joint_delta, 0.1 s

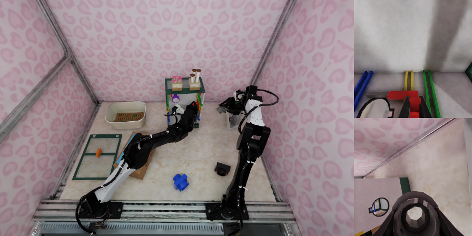R joints -17 132 125 -55 -40 13, 554 -361 159, 53 51 -67, -14 -73 -67, 51. L joints -49 149 123 26 -35 -89, 540 -161 198, 97 -23 -1, 0 -1 100, 13. Camera -145 -62 880, 64 0 -77, 1 -100 0

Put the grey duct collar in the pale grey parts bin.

R496505519515594393460 L500500500500500500487
